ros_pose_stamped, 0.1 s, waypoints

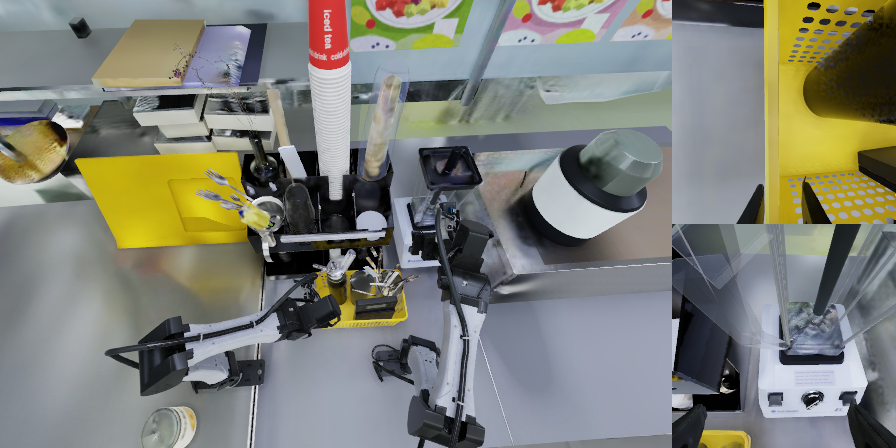R 278 -322 318, 83 -2 -56, -2 -100 1, 92. L 147 3 95, 38 -18 -91, -2 -98 18, 23. Camera -85 -48 974, 53 -3 -85, -6 -100 -1
right_pose: {position: {x: 0.2777, y: -0.3222, z: 0.3179}, orientation: {x: 0.884, y: -0.007, z: 0.467, w: 0.008}}
right_gripper: {position: 0.0918}
left_pose: {position: {x: 0.1465, y: 0.0031, z: 0.0951}, orientation: {x: 0.977, y: 0.006, z: 0.194, w: 0.093}}
left_gripper: {position: 0.0227}

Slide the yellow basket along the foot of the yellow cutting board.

right_pose: {position: {x: 0.2778, y: -0.3222, z: 0.3182}, orientation: {x: 0.884, y: -0.008, z: 0.468, w: 0.008}}
left_pose: {position: {x: 0.1456, y: 0.0047, z: 0.0931}, orientation: {x: 0.979, y: 0.001, z: 0.184, w: 0.087}}
left_gripper: {position: 0.0103}
